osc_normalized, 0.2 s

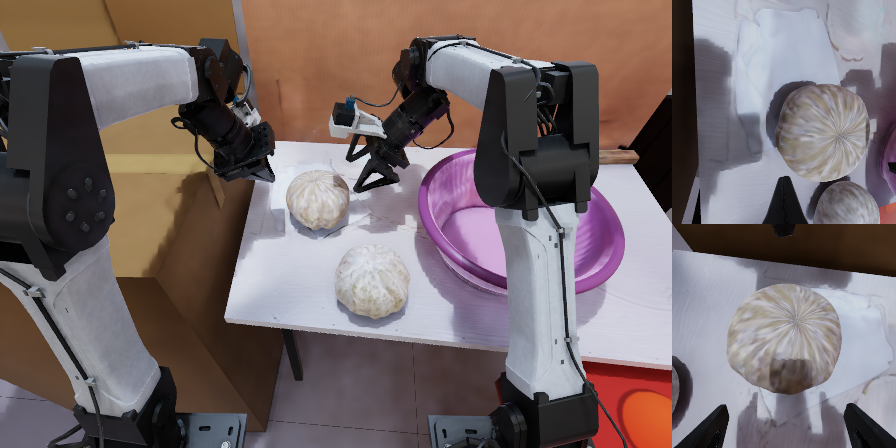R 427 -31 108, -10 63 -77, 99 15 -1, 83. L 401 124 119, 23 -36 -90, 9 -92 39, 0. Camera -81 0 558, 64 1 -76, 1 -100 0

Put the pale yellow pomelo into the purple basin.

[-0.003, 0.001, 0.001, -0.006, 0.000, 0.000, -0.78, 0.000, 0.000, 0.000, 0.003, 0.007, -0.003, 1.00]
